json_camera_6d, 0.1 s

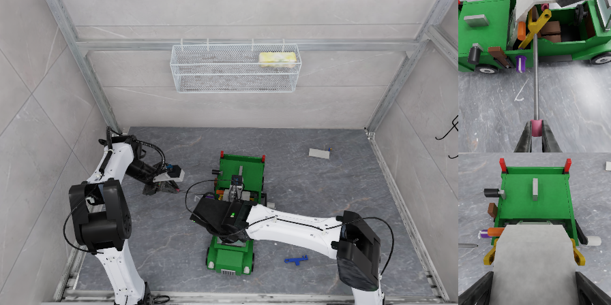R 19 165 821, 9 -12 99, 99 10 -8, 84. L -178 120 873, 68 49 54, -14 81 -56, 12. Camera 899, 0 -63 -78
{"right": {"position": [0.019, 0.165, 0.821], "rotation": [0.085, -0.988, -0.129, 0.992, 0.096, -0.083], "gripper": 0.084}, "left": {"position": [-0.178, 0.120, 0.873], "rotation": [0.719, -0.306, -0.623, -0.142, 0.814, -0.563], "gripper": 0.012}}

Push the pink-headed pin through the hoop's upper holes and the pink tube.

{"right": {"position": [0.019, 0.165, 0.821], "rotation": [0.085, -0.988, -0.129, 0.992, 0.096, -0.083], "gripper": 0.043}, "left": {"position": [-0.174, 0.132, 0.859], "rotation": [0.689, -0.368, -0.625, -0.142, 0.777, -0.614], "gripper": 0.000}}
